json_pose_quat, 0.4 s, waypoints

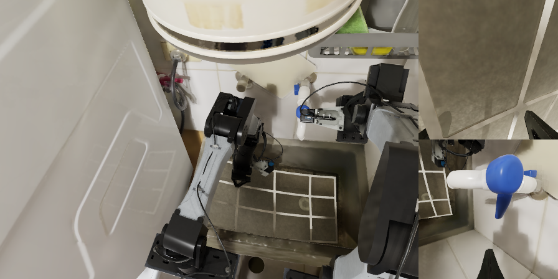R 391 -120 360, 57 27 -77, 79 7 61, 0. L 376 154 -23, -24 21 -95, -96 -22 19, 86. Camera -108 -26 969, 51 27 -82, 28 -95 -14
{"right": {"position": [0.391, -0.120, 0.360], "rotation": [0.141, 0.609, 0.719, 0.305], "gripper": 0.000}, "left": {"position": [0.376, 0.154, -0.023], "rotation": [0.005, -0.766, 0.623, 0.159], "gripper": 0.086}}

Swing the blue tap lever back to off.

{"right": {"position": [0.434, -0.073, 0.363], "rotation": [0.156, 0.608, 0.717, 0.304]}, "left": {"position": [0.389, 0.158, -0.025], "rotation": [0.030, -0.753, 0.640, 0.148], "gripper": 0.087}}
